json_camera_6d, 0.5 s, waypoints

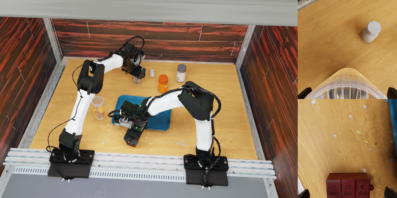R -77 182 1262, -26 58 77, 36 -68 64, 92. L -68 -156 1532, 33 20 92, 82 43 -38, 91. Camera 1093, 1 -68 -73
{"right": {"position": [-0.077, 0.182, 1.262], "rotation": [-0.896, -0.442, 0.028, 0.357, -0.684, 0.637], "gripper": 0.092}, "left": {"position": [-0.068, -0.156, 1.532], "rotation": [0.472, -0.881, 0.026, 0.819, 0.428, -0.382], "gripper": 0.091}}

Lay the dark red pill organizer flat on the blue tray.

{"right": {"position": [-0.073, 0.198, 1.280], "rotation": [-0.905, -0.423, 0.049, 0.354, -0.683, 0.639], "gripper": 0.092}, "left": {"position": [-0.068, -0.153, 1.533], "rotation": [0.477, -0.878, 0.038, 0.817, 0.427, -0.389], "gripper": 0.092}}
